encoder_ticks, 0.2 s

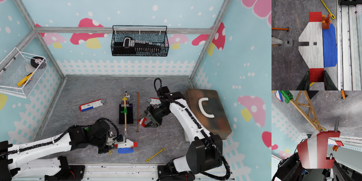R joints 15 82 72 -76 -48 44, 208 -120 207, -16 73 -67, -52 -64 -57, 54. L joints -59 67 41 -32 14 23, 115 33 110, 6 -57 -82, -100 -7 -2, 25. Camera -117 -75 883, 63 -1 -78, 0 -100 1
2217,2986,2863,1182,1500,2549,54,1371,2808,2520,1687,2206,2310,25

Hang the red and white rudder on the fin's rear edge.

2220,2981,2862,1186,1495,2552,42,1371,2808,2520,1687,2206,2310,13
